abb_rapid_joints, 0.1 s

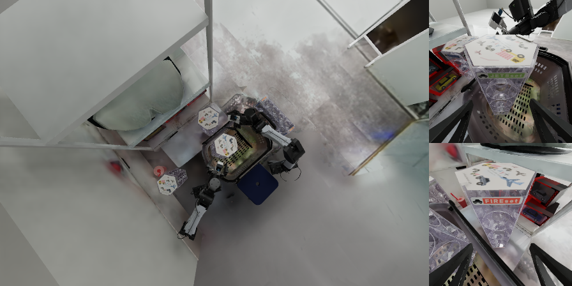R joints 27 115 78 3 -35 -21, 438 20 336, 35 82 -45, 92 -39 0, 94. L joints -45 28 33 -33 -9 -1, 189 159 408, 74 -51 -45, -59 -80 -6, 94. Camera 257 165 1449, 5 -1 -100, -29 -96 0
T_ROB_R: MoveAbsJ [26.7,114.6,77.9,3.0,-35.1,-21.4], vmax, fine, tool0;
T_ROB_R: g_MoveTo 93.6;
T_ROB_L: MoveAbsJ [-44.5,27.5,33.4,-32.6,-8.6,-0.9], vmax, fine, tool0;
T_ROB_L: g_MoveTo 94.0;

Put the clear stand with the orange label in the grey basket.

T_ROB_R: MoveAbsJ [27.1,114.9,79.0,4.9,-36.9,-20.7], vmax, fine, tool0;
T_ROB_R: g_MoveTo 94.6;
T_ROB_L: g_MoveTo 94.1;
